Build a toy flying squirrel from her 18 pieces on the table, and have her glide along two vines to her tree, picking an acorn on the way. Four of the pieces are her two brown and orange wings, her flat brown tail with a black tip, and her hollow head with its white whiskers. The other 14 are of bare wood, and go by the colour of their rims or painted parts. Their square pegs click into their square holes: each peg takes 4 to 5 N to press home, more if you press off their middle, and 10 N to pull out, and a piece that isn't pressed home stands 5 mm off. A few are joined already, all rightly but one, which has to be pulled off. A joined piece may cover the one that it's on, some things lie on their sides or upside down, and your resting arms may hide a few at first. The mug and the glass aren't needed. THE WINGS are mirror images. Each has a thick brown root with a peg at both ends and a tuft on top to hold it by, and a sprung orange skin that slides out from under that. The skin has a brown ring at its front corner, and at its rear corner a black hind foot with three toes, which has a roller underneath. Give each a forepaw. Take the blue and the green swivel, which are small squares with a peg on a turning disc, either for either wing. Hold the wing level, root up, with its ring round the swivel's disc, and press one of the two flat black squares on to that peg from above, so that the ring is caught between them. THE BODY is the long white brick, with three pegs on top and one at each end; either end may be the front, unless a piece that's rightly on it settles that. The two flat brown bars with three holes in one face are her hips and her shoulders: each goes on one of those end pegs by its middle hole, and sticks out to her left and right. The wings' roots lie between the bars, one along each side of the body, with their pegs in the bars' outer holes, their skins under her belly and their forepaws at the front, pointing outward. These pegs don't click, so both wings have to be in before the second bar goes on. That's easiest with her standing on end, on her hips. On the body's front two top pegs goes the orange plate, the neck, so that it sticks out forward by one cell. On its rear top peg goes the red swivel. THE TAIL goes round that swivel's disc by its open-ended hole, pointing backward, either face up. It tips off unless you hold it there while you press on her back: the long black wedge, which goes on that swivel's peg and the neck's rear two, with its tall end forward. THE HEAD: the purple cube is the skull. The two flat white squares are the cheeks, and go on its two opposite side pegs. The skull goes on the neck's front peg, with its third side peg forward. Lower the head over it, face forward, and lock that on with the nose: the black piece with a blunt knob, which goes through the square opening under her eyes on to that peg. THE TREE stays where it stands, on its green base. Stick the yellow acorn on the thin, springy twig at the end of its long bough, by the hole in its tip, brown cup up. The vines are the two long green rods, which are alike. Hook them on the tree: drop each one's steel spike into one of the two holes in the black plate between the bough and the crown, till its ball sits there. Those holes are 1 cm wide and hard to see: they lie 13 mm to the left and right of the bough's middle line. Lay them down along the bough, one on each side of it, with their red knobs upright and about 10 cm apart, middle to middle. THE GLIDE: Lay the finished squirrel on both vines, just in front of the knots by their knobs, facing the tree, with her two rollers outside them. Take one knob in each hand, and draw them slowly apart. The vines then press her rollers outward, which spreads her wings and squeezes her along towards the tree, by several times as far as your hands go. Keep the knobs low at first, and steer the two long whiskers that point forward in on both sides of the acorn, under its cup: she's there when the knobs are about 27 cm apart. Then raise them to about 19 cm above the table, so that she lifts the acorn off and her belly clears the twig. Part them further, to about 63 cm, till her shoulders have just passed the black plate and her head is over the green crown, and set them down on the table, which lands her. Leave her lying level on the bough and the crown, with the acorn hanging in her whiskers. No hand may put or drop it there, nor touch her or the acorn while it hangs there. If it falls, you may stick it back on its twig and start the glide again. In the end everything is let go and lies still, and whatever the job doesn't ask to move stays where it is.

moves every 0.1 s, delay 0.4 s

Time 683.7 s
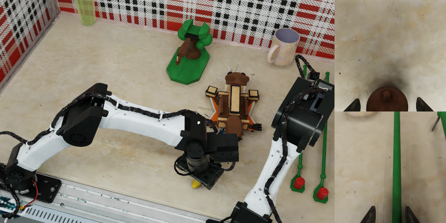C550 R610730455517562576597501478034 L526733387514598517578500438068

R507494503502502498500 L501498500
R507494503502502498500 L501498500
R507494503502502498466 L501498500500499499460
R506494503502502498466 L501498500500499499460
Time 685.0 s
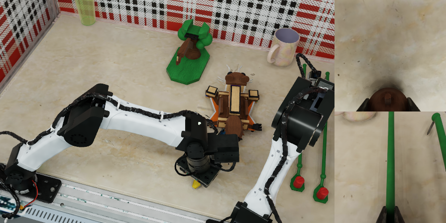C550 R611730456519561577597500476009 L526733387514598517578500438045

R484455498502501499491 L490468520503504494490
R466442494503502498491 L481466540506509489490
R451437492505502498491 L481458555509513481490
R441444486503503499491 L486454564511516475490
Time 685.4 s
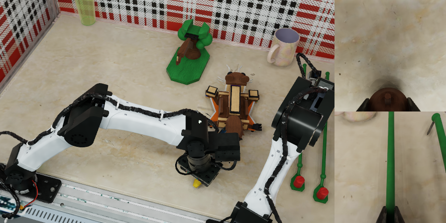C550 R611729456519562576597500476009 L527731387514597517578500438045

R441454483501505501491 L494454567512519471490
R444460480499507501491 L499457565514521470490
R446461478499508501491 L499460561514523470490
R448461477499508501491 L500459558514525470490
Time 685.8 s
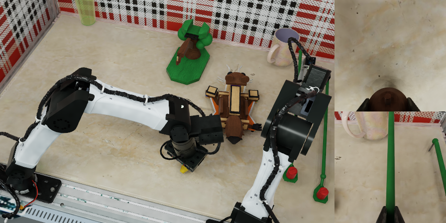C550 R601713456520558579597499476009 L516728400518596520575500434045

R450462476499509501491 L501456557514526469490
R452465478499509500491 L502452557515527468490
R453464481499509500491 L501451556516528468490
R453466489501510499491 L500450554518528468490
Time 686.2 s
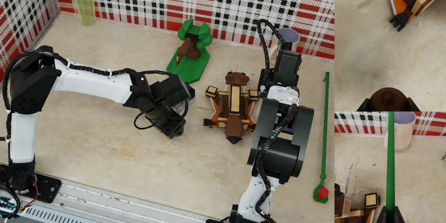C550 R580698454520555581597499476009 L507721423539589525566493425045

R454470494502511499491 L499448552519529468490
R454482500503511499491 L498448550519529468490
R455493506502512498491 L497451549519530469490
R454506514501512498491 L498455549519530471490
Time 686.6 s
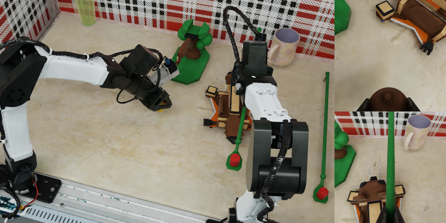C550 R560688451521555580597500474009 L500716446560576525553487416045

R453512519502512498491 L498452550520529471490
R453511522503512498491 L503454549520527473490
R453508523505512498491 L507459548519525476490
R452505524506512498491 L516472547515521481490
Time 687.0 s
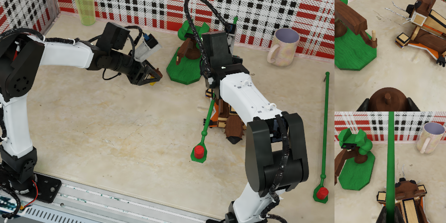C550 R539683453524553581596500472009 L493709467579558522536485408045

R452505524506511498491 L521482547512518486490
R457508521505511497491 L523490541509514490490
R463510518504510497491 L522495536506511493490
R481515511502509496491 L515495522503509495490
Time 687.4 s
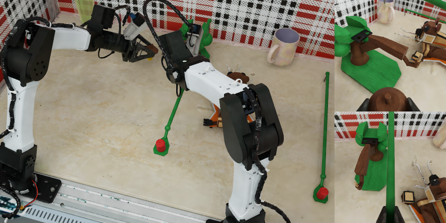C550 R518690462528553580594500467009 L490703490591538514519491402045

R495518506501508496491 L511494512502507496490
R507515500501506496491 L506491500501506496490
R509509499501505496491 L504488495502506496490
R510501499502504497491 L503486493503506496490
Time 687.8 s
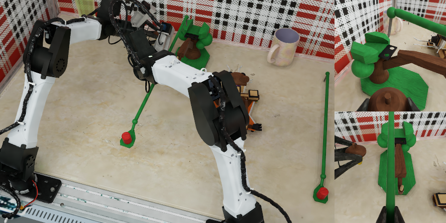C550 R500695471532549581593502463009 L496704508595531510511497401045

R510500499502504497491 L503486493503506496490
R510502498501504497491 L503486494503506496490
R509502497500504496491 L504486494504506496490
R509503496500504496491 L504486494504506495490
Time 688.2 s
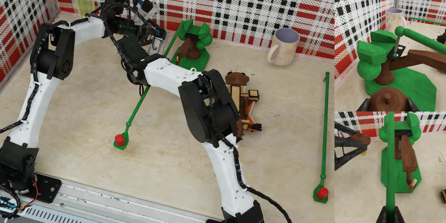C550 R497701472534549580592501460009 L498706511595531509511496401045

R509503496500503496491 L503487494504506495490
R510502496500503496491 L503487494504506495490
R510502496500503496491 L503487494504506495490
R510501496500503496491 L503487494504506496490
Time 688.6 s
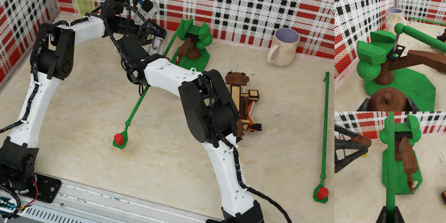C550 R497700473534549581592502460009 L498706511595532508510496401045

R510500497500503496491 L503488494504506496490
R509500497500503496491 L503487494504505496490
R508500497500503496491 L503487494504505495490
R507499497500502497491 L504487494504505495490
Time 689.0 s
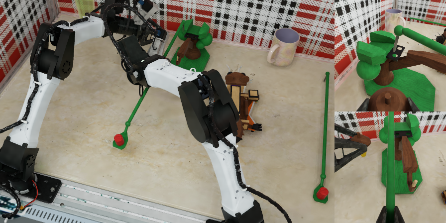C550 R497701473534548580591502460009 L498706511595531508510496401045

R507500497499502497491 L504488494504505495490
R506500497499502497491 L503487494504505495490
R506500497499502497491 L503487494504505495490
R506500497499502497491 L503488494503505496490
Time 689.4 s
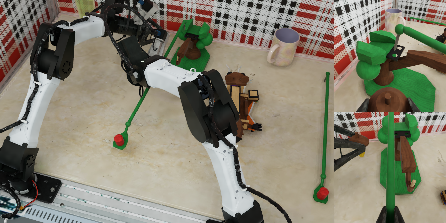C550 R498701473535548580591502459009 L498706511595531508510496401045

R506500497499502497491 L503488494503505496490
R506500497499502497491 L503488494503505496490
R506500497499502497491 L503488494503505496490
R505500497499502497491 L503488494503505496490
R504500498 L503488494503505496490
R503500499 L503488494503505496490
R502499499 L503488495503505496490
L503489496504504496490
L502490498504503497490
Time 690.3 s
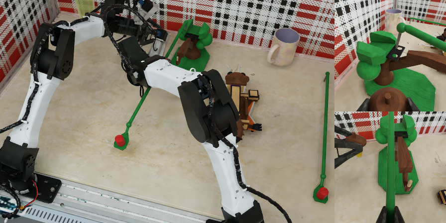C550 R499701472537548580591500458009 L498706511595531508510496401045

L502492500504502498490
L502493500503501498490
L501493500503501498490
L501494500503501499490
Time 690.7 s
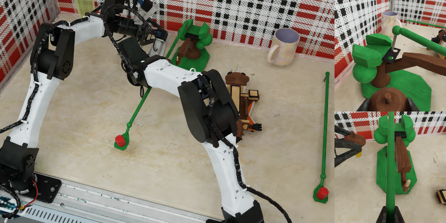C550 R499701472538548579590499457009 L498705510596529505506495400045

L501494500
L501494500
R500499501 L501494500
L501494500
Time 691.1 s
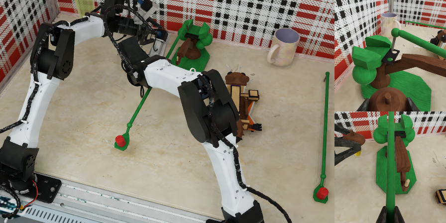C550 R500701472538548579590498457009 L498704509596529504506496400045

R500500502 L501494500
R500501503501501500491 L501495500
R500504503 L501496500
R500507504 L501496500
R500508504 L501497500
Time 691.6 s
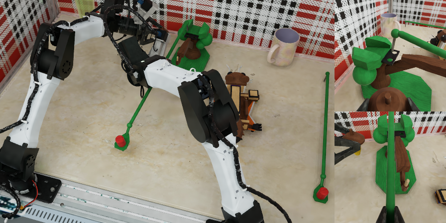C550 R500701472538548579590498457009 L498704510596528504505497400045

R499510504 L501497500
R500511504 L501497499
R500511504 L501498499
R501511503 L501498499
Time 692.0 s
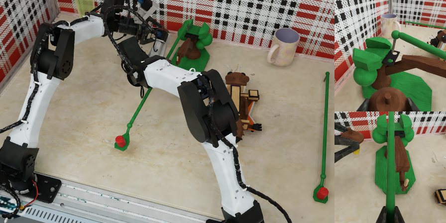C550 R500702472539547579590498457009 L498703510596528505505498400045

R502511503 L501498499
R502510502 L501498499
R502509502 L501498499
R502508502 L501498499
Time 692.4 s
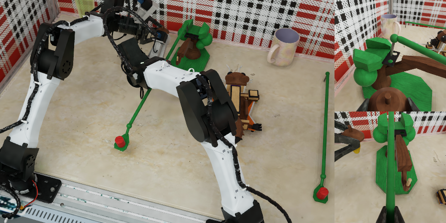C550 R499703472539547579590499457009 L498703510596528505505498400045

R502508502
R502508502
R502508502
R502508502
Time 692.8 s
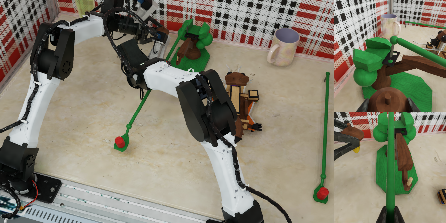C550 R499703472539547579590499457009 L498703510596528505505498400045

R502508502
R502507502
R502505501
hold
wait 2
